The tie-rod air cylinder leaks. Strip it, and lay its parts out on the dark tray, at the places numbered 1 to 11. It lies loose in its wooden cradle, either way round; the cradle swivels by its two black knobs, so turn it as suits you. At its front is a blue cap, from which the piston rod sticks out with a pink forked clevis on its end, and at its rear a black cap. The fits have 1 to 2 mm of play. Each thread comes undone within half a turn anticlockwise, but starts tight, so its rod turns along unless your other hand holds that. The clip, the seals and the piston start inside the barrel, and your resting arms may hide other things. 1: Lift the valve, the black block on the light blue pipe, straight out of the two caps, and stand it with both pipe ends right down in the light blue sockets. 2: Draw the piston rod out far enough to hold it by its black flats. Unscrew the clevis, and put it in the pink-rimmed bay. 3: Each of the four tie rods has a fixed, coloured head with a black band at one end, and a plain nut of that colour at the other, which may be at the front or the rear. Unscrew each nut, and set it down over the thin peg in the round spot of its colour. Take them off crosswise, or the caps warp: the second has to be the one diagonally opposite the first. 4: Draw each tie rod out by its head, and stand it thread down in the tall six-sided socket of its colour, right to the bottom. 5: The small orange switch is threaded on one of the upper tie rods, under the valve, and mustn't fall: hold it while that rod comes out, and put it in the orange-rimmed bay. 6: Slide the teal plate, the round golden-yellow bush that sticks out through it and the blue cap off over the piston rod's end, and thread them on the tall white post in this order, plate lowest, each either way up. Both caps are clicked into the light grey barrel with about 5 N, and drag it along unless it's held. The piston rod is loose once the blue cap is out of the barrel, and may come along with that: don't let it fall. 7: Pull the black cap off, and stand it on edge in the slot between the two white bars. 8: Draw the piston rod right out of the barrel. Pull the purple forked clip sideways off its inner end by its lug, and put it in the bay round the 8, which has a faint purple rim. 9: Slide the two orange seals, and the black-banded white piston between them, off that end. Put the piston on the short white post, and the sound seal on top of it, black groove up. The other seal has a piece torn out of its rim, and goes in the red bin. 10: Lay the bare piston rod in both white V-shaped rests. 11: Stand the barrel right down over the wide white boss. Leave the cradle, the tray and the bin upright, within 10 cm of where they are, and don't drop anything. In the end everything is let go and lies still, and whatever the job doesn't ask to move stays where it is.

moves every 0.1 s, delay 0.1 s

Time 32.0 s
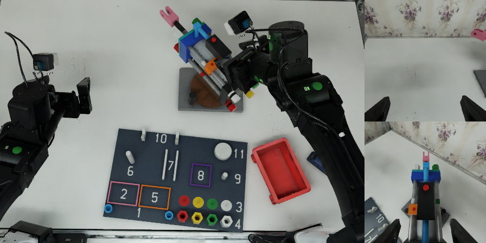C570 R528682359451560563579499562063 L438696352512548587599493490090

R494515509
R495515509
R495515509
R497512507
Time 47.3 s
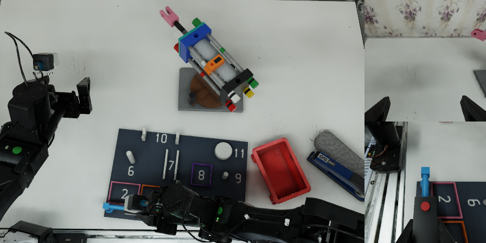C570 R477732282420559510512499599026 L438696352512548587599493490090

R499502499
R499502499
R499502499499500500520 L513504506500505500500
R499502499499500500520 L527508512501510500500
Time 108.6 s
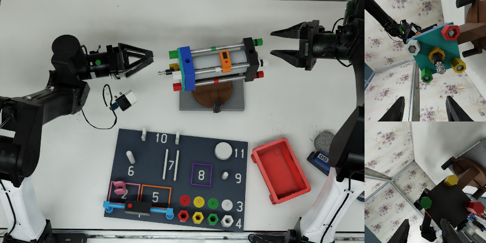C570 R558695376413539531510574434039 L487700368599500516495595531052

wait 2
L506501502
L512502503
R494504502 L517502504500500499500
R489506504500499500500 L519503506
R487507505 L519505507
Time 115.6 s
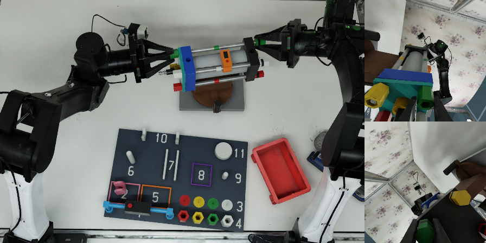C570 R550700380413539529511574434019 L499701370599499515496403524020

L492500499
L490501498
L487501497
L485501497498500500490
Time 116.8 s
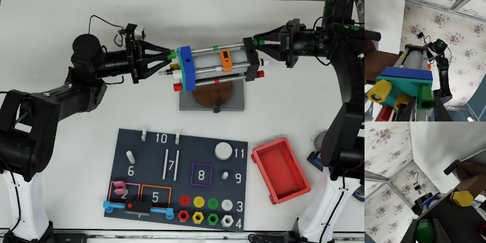C570 R549700380413539529512574434019 L497701370599498515495403523020

L497500499
L502498498
L507496496
L506496496
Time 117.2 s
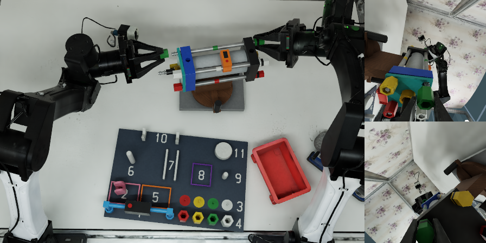C570 R549700380413539529512574434019 L493702371599499517495403526020

L506496496
L505497497
L503498498
hold
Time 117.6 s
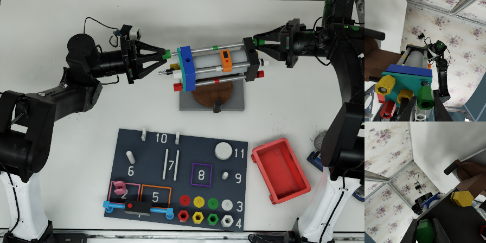C570 R549700380413539529512574434019 L494701370599499516495403526020

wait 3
R500500500500501500518 L490499499
R500500500500501500518 L480500497
R509496497501501500516 L472500494
R517491494 L467501494
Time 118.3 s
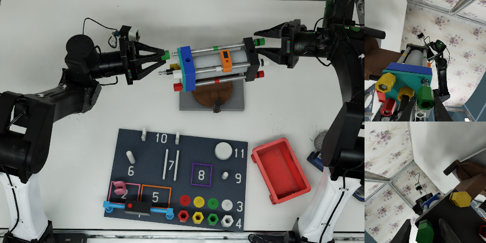C570 R550701380413539530510574433035 L492701369599499516495403526020

R524487491 L469502488500500501490
R526483490 L473503482500500502490
R519492484500498498500 L486507469499500505490
R511507476497497498500 L496511462499500508490
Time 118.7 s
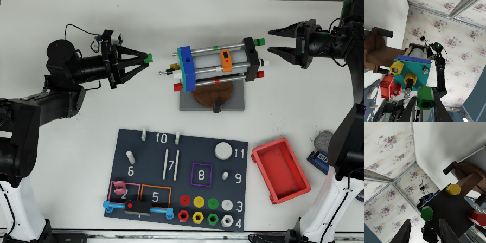C570 R559697379414538533508575434035 L483701366598500519495404527020

R503514478495497499500 L501512470499500507490
R499518474495496499500 L507517472498500509490
R499517473496497498500 L513522471497500511490
R500519469496497498500 L516527463495500513490
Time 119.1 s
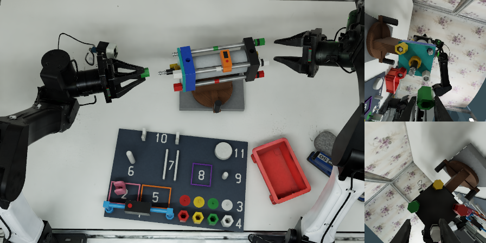C570 R561702373413539530508571431035 L482702356598506519501403526020

R500511475498498498500 L512522472496500510490
R499507480500498497500 L513522474497500511490
R497506481500498497500 L514525473496500513490
R496510479500498497500 L517527466495500515490
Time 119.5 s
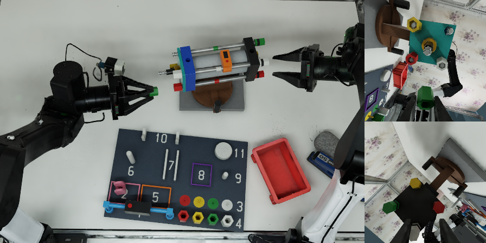C570 R561708366412539527508568427035 L487705346597516518511404527020

R497508483500498497500 L515522471496501512490
R497504490501498496500 L514524473496501513490
R499499496503498496500 L515527472495501515490
R499498496503498496500 L518529467494501517490
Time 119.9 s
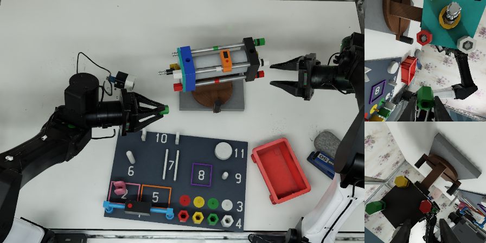C570 R560711363412540526508566425035 L493708336595527515522406528020

R499497496502498496500 L513524473495501514490
R499498495501498496500 L512525474496501516490
R499498496501499497500 L513528473495501518490
R500499497 L515528470495502520490
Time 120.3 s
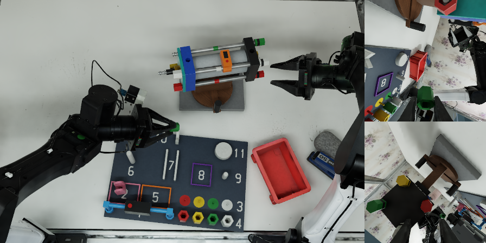C570 R560710363412541526510568427035 L499712326591539512534410528020

R500501497 L519525467496503521490
R500502498 L519521471497503522490
R500503498 L515517477498502520490
L515518477498503521490
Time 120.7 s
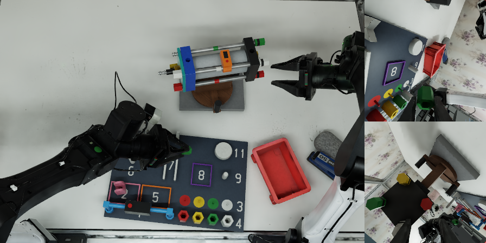C570 R560709362413542526511568428035 L507717313583555505552419528020

L514523475497503524490
L510523481497502521490
L510527477496503524490
L508531475496503528490
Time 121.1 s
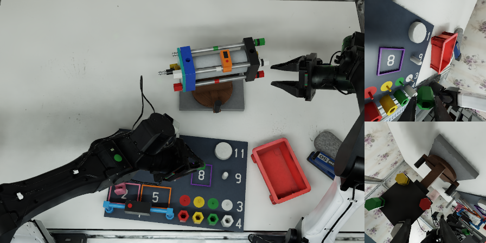C570 R560710362413542526511568427035 L514718304574567501565428523020

L511530474496504531490
L512530470497505532490
L505532474497504533490
L498533478498503534490
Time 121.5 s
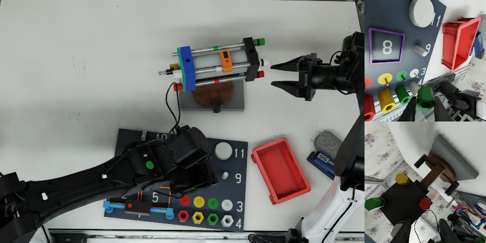C570 R560710362413542526511568427035 L522721295558581497581443517020

L491530486498501528490
L488528488498501528490
L486527489499501527490
L490526490499502526490
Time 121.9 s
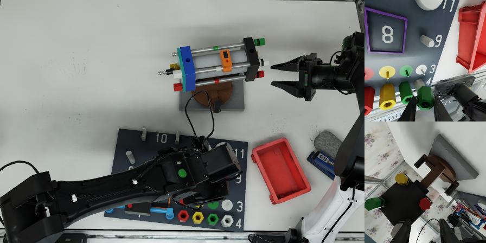C570 R560710362413542526511568427035 L525725290540592496591461512020

L488526490500502525490
L485526491500502525490
L484525494500502525490
L483523495500501523490
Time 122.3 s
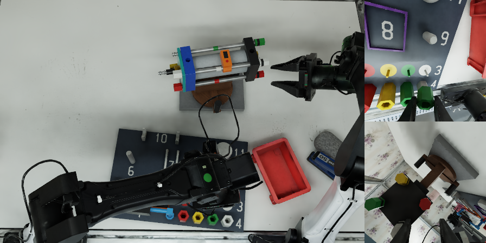C570 R560710362413542526511568427035 L527727288526597498596475508020

L482524496500502523490
L480524496501502524490
L481522497500501520490
L480519498500501517490
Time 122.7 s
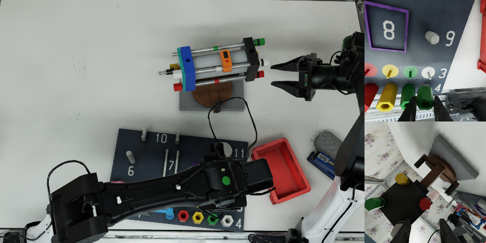C570 R560710362413542526511568427035 L528729287515599499599485506020

L479517498499500514490
L483515499499500512490
L485514500499500510490
L487514500499500510490
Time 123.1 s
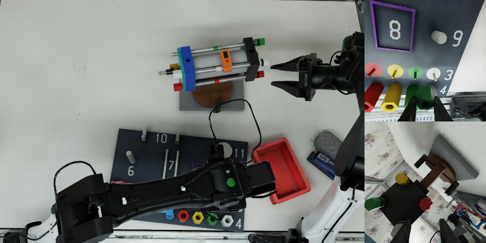C570 R560710362413542526511568427035 L526731287509600500599491505020

L487513499499500509490
L490509499499500507490
L494503500500500503490
L498499500
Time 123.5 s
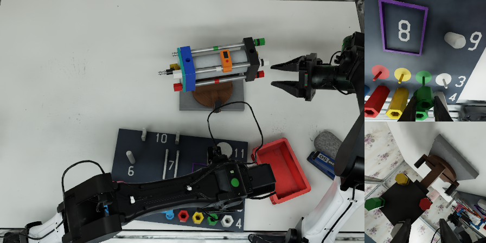C570 R560710362413542526511568427035 L523735287501600500600499506020

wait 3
L500501502
L500503504
L500503503
L501503501
L500504501
L500506501
L500508501
L500509501
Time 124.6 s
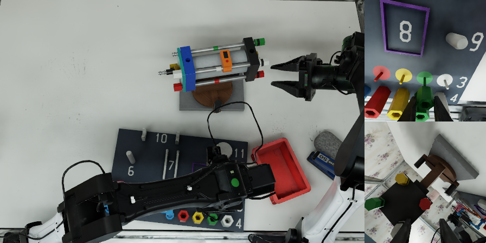C570 R560710362413542526511568427035 L523735287501600500600499505020

L500509501
L500510501
L499509501
L499508501
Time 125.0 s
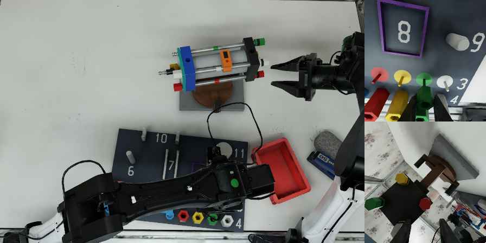C570 R560710362413542526511568427035 L523736287501600500600499505020

L499507501
L499506501
L499506501
L499505501
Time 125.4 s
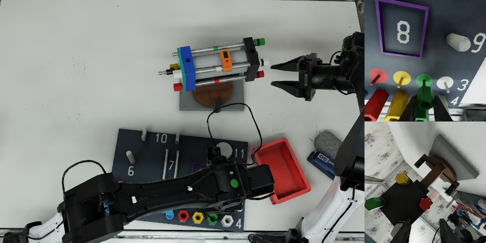C570 R560710362413542526511568427035 L523737287501600500600499505020

L500504501
L500503501
L499502501
hold
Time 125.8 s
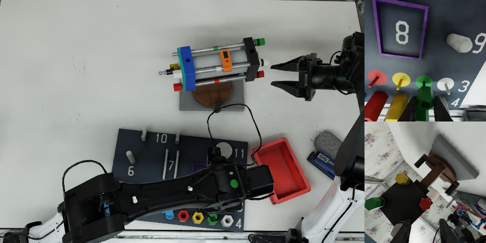C570 R560710362413542526511568427035 L523737287501600500600499505020

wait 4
L500503499
L500506500
L500507500
L500508500
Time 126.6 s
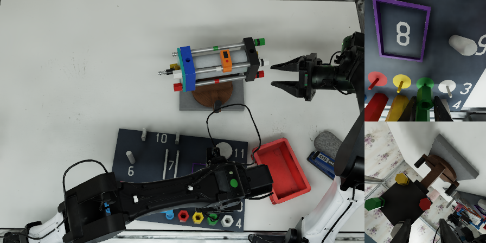C570 R560710362413542526511568427035 L523739287501600500600499505020

L501508500
L501507501
L502504501
L502502501
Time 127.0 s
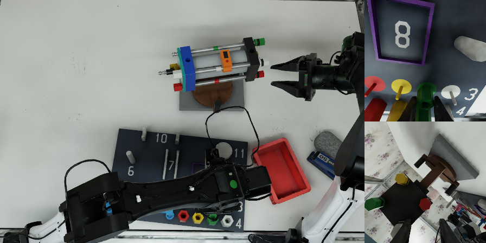C570 R560710362413542526511568427035 L523741287500600500600500505020

L502500501
hold
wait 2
R497501498501502495500 L501500500500500500514
R494502495502504489500 L500500500500500500508
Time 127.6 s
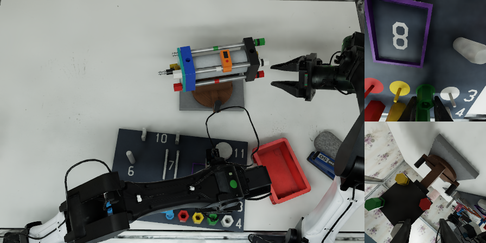C570 R560710362413542526511567427035 L523741287501600500600499505021

R494500493505508484500 L500490500500500500506
R496490496510511479500 L500479499
R501483502515515478500 L500470499
R507484508516519479500 L501462500
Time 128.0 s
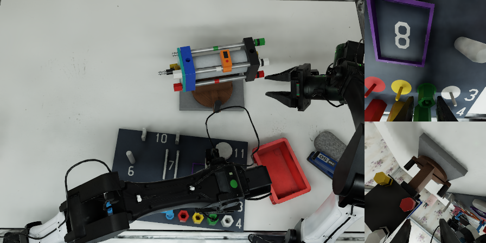C570 R557713356419551530513564425035 L523740287500600500600500505028

R508487513515520483500 L500465500499504496500
R508487517515521486500 L499471499498508493500
R508487519513516489500 L497473500497513488500
R508486518511511492500 L498472501497518483500
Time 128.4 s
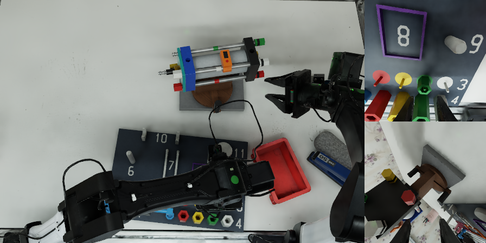C570 R557712354433559545511568427035 L523735288501600499600499501028

R508485517510507494500 L502471504499521479500
R506487513508504495500 L506471507501523476500
R505488510508503495500 L508474509503524475500
R504488508507502495500 L508476510504524475500
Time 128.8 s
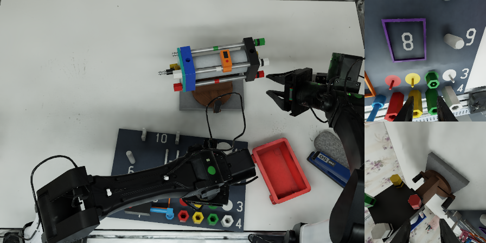C570 R558711356437559551508570429035 L518732290513599495598486485028

R503489507507502496500 L509476512506525475500
R501491505505501497500 L509475514508525474500
R500495503503500499500 L508475516511525474500
L507474517512525474500
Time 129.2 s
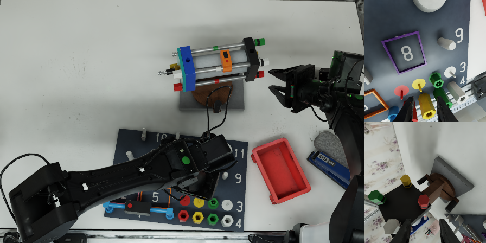C570 R559708358441558555510573433035 L515731295527596493589472465028

L508474518514525474500
L508474519515525474500
L507474519517524475500
L506473519518524475500
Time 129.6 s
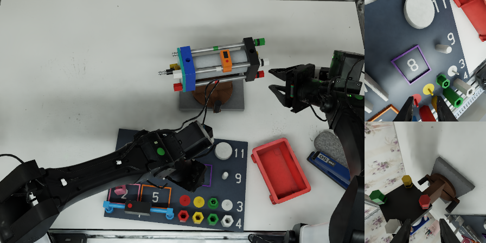C570 R559708358441558556510574433035 L512730301542591494575462446028

L506472520520524475505
L506471521521523475505
L506471521523523476507
L506470521524523476500
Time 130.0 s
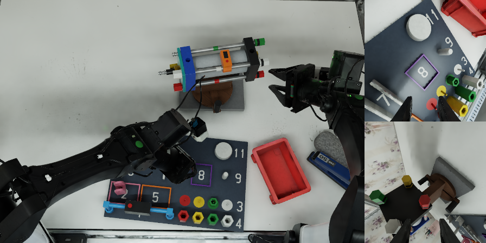C570 R559708358441558556510574433035 L509730307554584496558460429033

L505470521525523477505
L504469522526522477500
L503469522527522478500
L503468521528521478500
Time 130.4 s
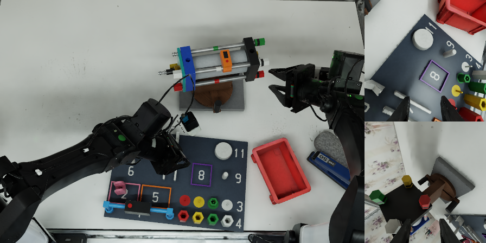C570 R559708358441558556510574433035 L506729314564577499542465416038

L503467521530521479506
L502466520531521480506
L502466520532520480506
L501466520532520481500
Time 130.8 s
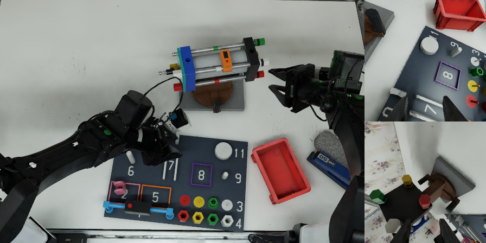C570 R559708358440558555510574433035 L502728322574567504523481405044

L500467519533519482500
L500467519533519483500
L500470517533518484500
L499473516533518485500
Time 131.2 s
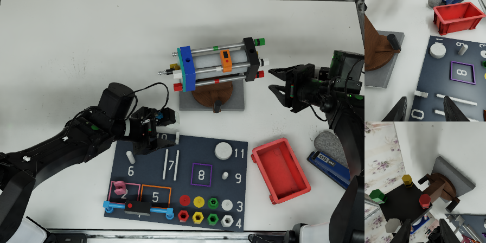C570 R558708358440558555510574433035 L498725329582556509509503400046

L499476515533517486500
L498478515532516488500
L498477515533516488500
L498476514534515489500
